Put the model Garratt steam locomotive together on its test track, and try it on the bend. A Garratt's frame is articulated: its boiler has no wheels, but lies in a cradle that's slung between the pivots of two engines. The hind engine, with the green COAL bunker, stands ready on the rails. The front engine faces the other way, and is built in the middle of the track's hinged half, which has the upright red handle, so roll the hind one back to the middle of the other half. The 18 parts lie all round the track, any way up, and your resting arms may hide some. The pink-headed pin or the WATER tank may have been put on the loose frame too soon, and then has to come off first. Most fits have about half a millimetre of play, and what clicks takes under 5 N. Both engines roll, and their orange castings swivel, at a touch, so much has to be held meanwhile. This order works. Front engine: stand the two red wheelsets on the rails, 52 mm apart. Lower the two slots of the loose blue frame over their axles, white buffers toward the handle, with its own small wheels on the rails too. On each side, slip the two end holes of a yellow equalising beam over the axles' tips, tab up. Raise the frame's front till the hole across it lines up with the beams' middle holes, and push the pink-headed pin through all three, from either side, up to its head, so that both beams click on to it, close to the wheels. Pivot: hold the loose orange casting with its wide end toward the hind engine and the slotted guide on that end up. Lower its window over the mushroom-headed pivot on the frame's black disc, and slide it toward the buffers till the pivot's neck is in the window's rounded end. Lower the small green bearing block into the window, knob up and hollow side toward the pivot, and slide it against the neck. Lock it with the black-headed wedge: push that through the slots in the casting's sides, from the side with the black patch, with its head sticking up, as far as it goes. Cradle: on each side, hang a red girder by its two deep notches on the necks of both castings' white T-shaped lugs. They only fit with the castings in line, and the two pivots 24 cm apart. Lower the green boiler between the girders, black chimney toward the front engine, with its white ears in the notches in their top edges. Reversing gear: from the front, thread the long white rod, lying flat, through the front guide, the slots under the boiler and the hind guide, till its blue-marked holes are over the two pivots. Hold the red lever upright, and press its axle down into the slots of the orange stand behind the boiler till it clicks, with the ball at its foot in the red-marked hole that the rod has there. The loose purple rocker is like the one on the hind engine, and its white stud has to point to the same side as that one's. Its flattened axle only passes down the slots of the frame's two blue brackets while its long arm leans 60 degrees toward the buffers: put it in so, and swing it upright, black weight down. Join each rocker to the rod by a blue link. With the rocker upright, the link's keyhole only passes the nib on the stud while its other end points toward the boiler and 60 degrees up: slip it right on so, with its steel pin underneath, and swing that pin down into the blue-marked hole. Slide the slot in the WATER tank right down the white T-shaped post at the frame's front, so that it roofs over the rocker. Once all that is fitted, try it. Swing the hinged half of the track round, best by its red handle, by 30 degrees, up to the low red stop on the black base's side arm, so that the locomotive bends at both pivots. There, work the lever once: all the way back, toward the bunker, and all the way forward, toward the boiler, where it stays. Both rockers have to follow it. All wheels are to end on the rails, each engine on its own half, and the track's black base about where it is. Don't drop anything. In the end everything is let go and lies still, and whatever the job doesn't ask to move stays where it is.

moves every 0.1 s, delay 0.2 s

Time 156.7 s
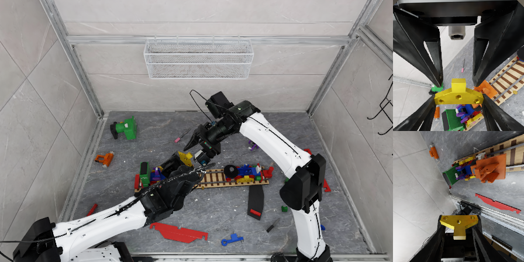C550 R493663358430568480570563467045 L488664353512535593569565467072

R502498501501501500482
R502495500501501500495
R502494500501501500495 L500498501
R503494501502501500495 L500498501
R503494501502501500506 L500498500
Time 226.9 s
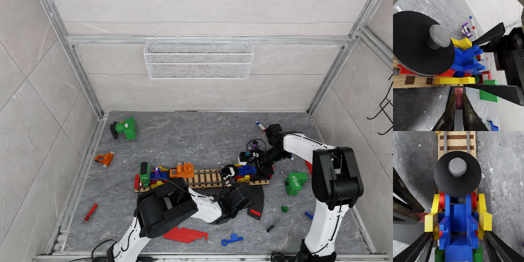C550 R555713367450587500497498600077 L551711350548548574566425506012

L494494520504494505490
L494494520503494505490
L494494520504494504490
L494494519504494503490
L494495519504494502490
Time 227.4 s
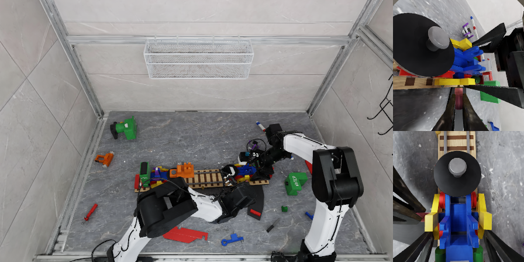C550 R555713368450587500497498600077 L551711350546549574568427506012

L494494519504494501490
L494494519504494501490
L494494518504494501490
L496495514504495500490
L496495513504495499490
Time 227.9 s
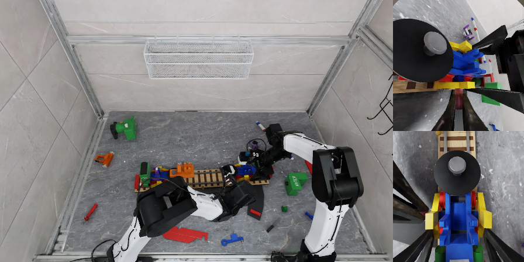C550 R555713368450587500497498600077 L551711352545550574569428507012

R500501499499500500492 L497496510503496499490
R500501499499500500492 L499497508503497499490
R500501499500500500494 L500498505502498499490
R500501500500500500494 L500498505
R500501500500500500494 L501500502502499500490
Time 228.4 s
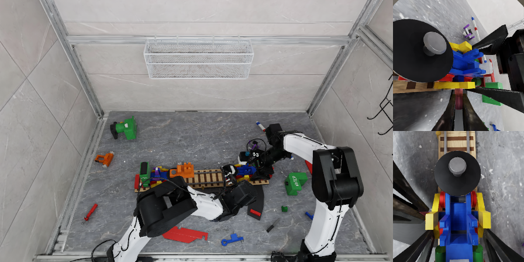C550 R555713367450587500497498600075 L551711352545550574569428507012

R500501499500500500504 L502501500501500500490
L503502498
L503502498
L503502498
L503502499
L503502499
L503502499
L503501499
L503501499
L503501499
L502501499
L502501499
L502501499
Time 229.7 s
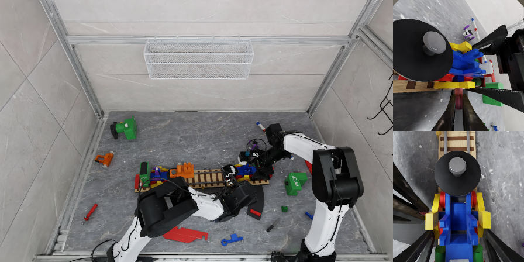C550 R555713367450587500496498600075 L551711351543550575570429507012

L502501499
R500501500499500500516 L502500499499502499516
R500501500499500500516 L502501499499502499516
R500500500499500500511 L502501499499502499513
L499511493496503503500
